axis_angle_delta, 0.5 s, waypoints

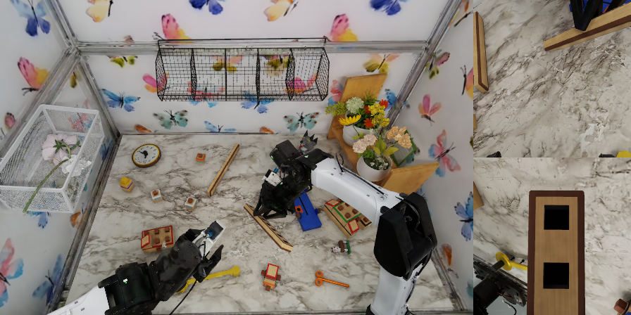R 280 -10 144, -18 57 -80, -9 -82 -56, 31. L 181 124 192, 73 -45 -51, -63 -74 -24, 54. Camera -120 62 867, 65 0 -76, -1 -100 0

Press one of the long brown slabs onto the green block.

right position: -1.8 -4.0 7.4; rotation: 0.08 0.72 -0.69 38.5; gripper: 1.6
left position: -1.3 -8.6 12.2; rotation: -0.64 -0.56 -0.52 45.3; gripper: 5.4
